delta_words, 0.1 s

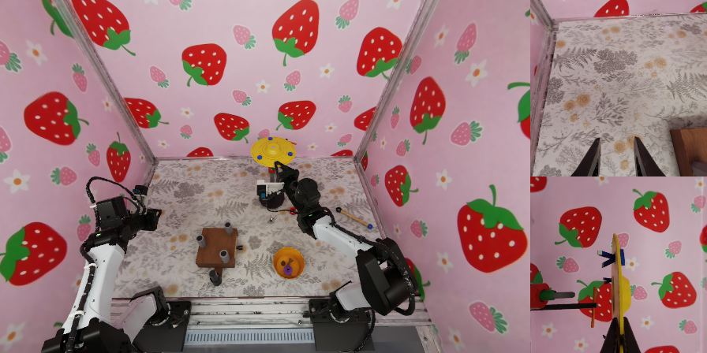R 41 579 535, -43 -9 90, 2 -100 -8, 5. L -407 694 410, 6 66 74, 100 0 -8, 31. Camera 898, -1 77 64, 100 1 0

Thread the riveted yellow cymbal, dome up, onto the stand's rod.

R down 14 tipaway 2 ccw 1 close 5 L right 0 open 1
